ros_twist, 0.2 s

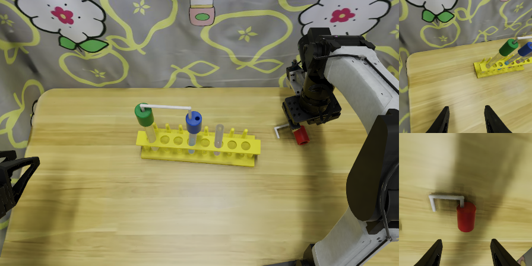R 326 -306 77, -10 -13 -99, 7 -99 12, 61. L 257 248 274, 64 -42 -64, -43 -89 15, 45. Camera 76 -9 712, 39 -6 -92, -15 -99 0

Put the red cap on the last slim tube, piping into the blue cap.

right_twist: {linear: {x: 0.000, y: 0.002, z: 0.001}, angular: {x: 0.00, y: -0.01, z: 0.00}}
right_gripper: {position: 0.061}
left_twist: {linear: {x: 0.000, y: 0.000, z: 0.000}, angular: {x: 0.00, y: 0.00, z: 0.00}}
left_gripper: {position: 0.046}
